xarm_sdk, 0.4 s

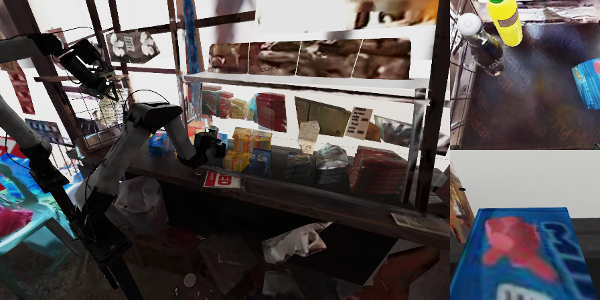R 579 -217 36, 94 27 -20, 28 -96 0, 77. L 299 169 279, 54 14 -83, 25 -97 0, 91. Camera -56 -716 469, 71 50 -50, 58 -82 -1
right.set_servo_cartesian([578.7, -217.3, 36.2, 179.9, -78.6, 16.3])
right.set_gripper_position(709)
left.set_servo_cartesian([299.5, 169.1, 278.8, -180.0, -33.9, 14.4])
left.set_gripper_position(837)

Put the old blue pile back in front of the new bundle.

right.set_servo_cartesian([533.4, -228.4, 63.2, 183.2, -83.0, 14.8])
right.set_gripper_position(710)
left.set_servo_cartesian([299.4, 168.9, 278.5, -180.0, -33.9, 14.4])
left.set_gripper_position(841)
